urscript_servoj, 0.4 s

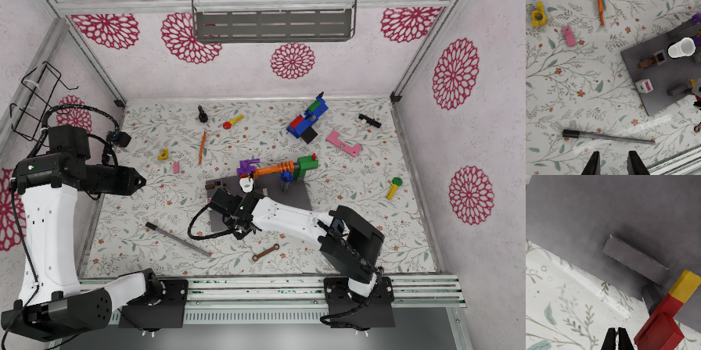R joints 62 109 77 -46 3 21, 194 37 66, 16 14 -98, 65 -76 0, 0. L joints 12 74 84 -82 21 20, 255 297 267, 35 -30 -89, -23 -95 22, 21. Camera -42 -35 905, 44 1 -90, -1 -100 -2
servoj([1.0749, 1.9084, 1.3414, -0.8089, 0.0610, 0.3642]) # right
rq_move(255) # right
servoj([0.2166, 1.2998, 1.4600, -1.4356, 0.3680, 0.3435]) # left
rq_move(198) # left

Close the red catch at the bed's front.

servoj([1.0489, 1.8702, 1.2837, -0.7914, 0.0547, 0.3390]) # right
rq_move(196) # left
